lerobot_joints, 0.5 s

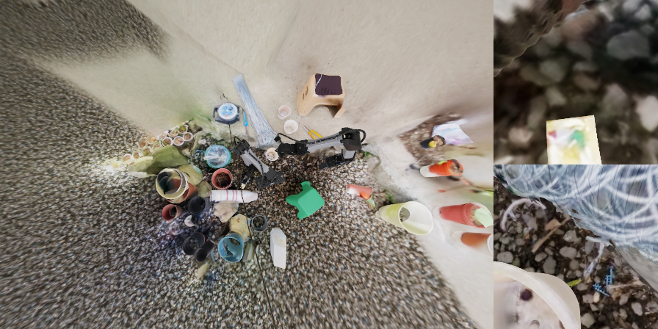R joints 72 118 75 -18 16 45, 196 162 293, 41 34 -85, 42 -89 -16, 6. L joints 31 170 44 20 -52 -111, 51 459 34, -54 59 -60, 73 69 2, 59. Camera -78 473 1327, 22 -6 -97, -28 -96 0
{"right_j1.pos": 71.6, "right_j2.pos": 118.3, "right_j3.pos": 74.9, "right_j4.pos": -18.1, "right_j5.pos": 16.1, "right_j6.pos": 44.8, "right_grip.pos": 6, "left_j1.pos": 30.9, "left_j2.pos": 170.0, "left_j3.pos": 44.2, "left_j4.pos": 20.4, "left_j5.pos": -51.7, "left_j6.pos": -110.7, "left_grip.pos": 63}

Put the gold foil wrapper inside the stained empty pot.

{"right_j1.pos": 71.6, "right_j2.pos": 118.3, "right_j3.pos": 74.9, "right_j4.pos": -18.1, "right_j5.pos": 16.1, "right_j6.pos": 44.8, "right_grip.pos": 0, "left_j1.pos": 38.4, "left_j2.pos": 175.8, "left_j3.pos": 50.6, "left_j4.pos": 22.4, "left_j5.pos": -52.3, "left_j6.pos": -105.3, "left_grip.pos": 64}
